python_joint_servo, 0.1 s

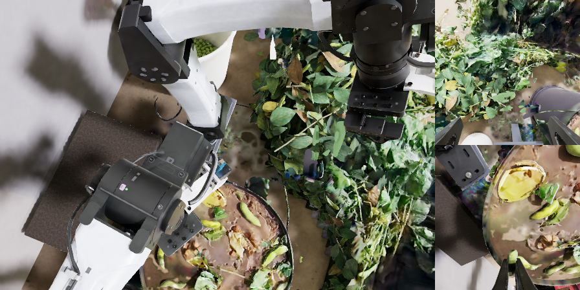R joints 83 88 83 -85 0 23, 31 28 373, 0 -1 -100, 87 -50 1, 10. L joints 14 77 96 -83 6 12, 277 277 494, 45 0 -89, -1 -100 0, 95. Camera 119 20 962, -10 25 -96, 94 35 -1
right.servo_j([1.457, 1.544, 1.442, -1.480, 0.005, 0.405])
right.gripper.move(0.010)
left.servo_j([0.237, 1.352, 1.680, -1.450, 0.108, 0.213])
left.gripper.move(0.095)

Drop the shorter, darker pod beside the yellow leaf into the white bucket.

right.servo_j([1.490, 1.540, 1.476, -1.509, 0.002, 0.438])
right.gripper.move(0.008)
